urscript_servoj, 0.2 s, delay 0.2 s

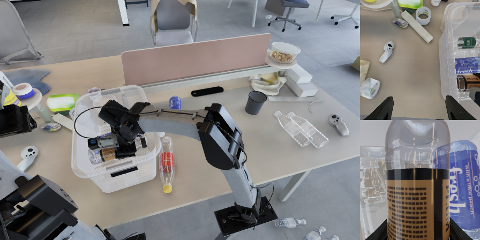R joints 50 118 101 -46 -5 -45, 313 168 132, 23 41 -88, 96 5 27, 65. L joints 35 92 116 -85 17 28, 305 387 339, 54 3 -84, 6 -100 1, 70. Camera -115 45 719, 65 -18 -74, -26 -97 0
servoj([0.8725, 2.0565, 1.7583, -0.7957, -0.0897, -0.7805]) # right
rq_move(75) # right
servoj([0.6181, 1.5982, 2.0181, -1.4889, 0.2978, 0.4801]) # left
rq_move(62) # left

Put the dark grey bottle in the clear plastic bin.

servoj([0.8718, 2.0254, 1.7516, -0.8045, -0.0958, -0.8078]) # right
rq_move(56) # right
rq_move(61) # left
